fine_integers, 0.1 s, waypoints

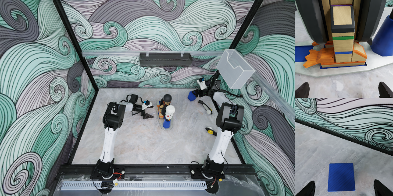R 587 -369 133, 75 27 -60, 36 -93 4, 80. L 433 25 38, -1 -94 -34, -100 1 1, 98. Camera -138 68 869, 66 -1 -75, 0 -100 0
58734,-36922,13260,-26507,-5290,-13332,7978,43272,2491,3774,14556,-14644,10111,9771

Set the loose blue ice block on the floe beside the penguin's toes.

58014,-36638,8972,-26538,-5091,-12001,7978,43291,2486,3824,14637,-14724,10142,9820
